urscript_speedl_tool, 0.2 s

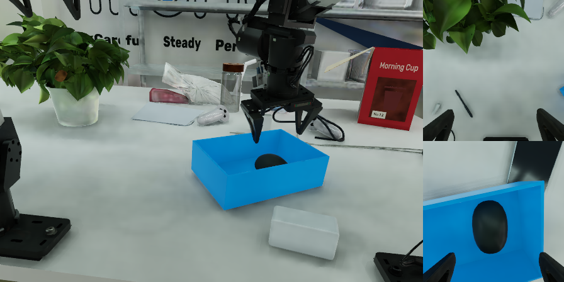R 143 183 554, 9 97 22, 96 -14 25, 92. L -309 -25 607, 4 89 46, 99 1 -11, 94. Camera 281, 2 35 94, 100 -4 0

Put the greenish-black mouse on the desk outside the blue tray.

speedl(in_tool([-0.013, -0.006, 0.034, 0.04, 0.04, -0.24]), a=5) # right
rq_move(4) # right
speedl(in_tool([0.000, 0.000, 0.000, 0.00, 0.00, 0.00]), a=5) # left
rq_move(0) # left
